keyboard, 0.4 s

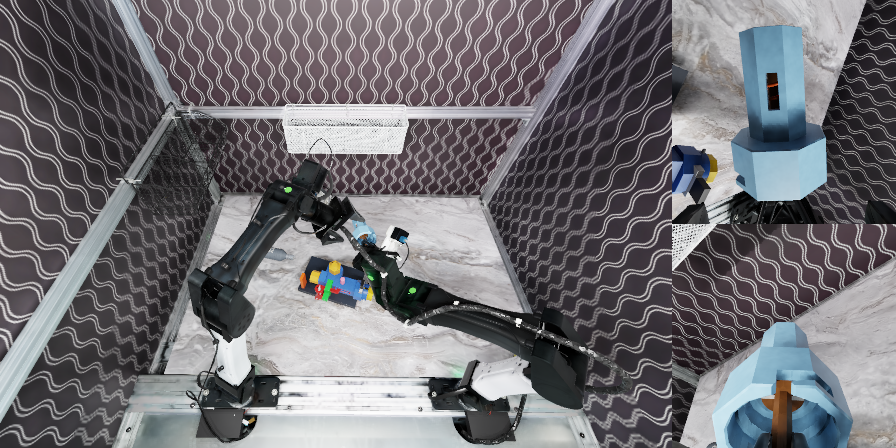R 82 646 432, -16 31 94, 78 62 -7, 9. L 35 606 458, 70 71 12, 65 -70 29, 79. Camera 890, 0 79 62, 100 0 0

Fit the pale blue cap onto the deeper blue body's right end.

R> w1 x9
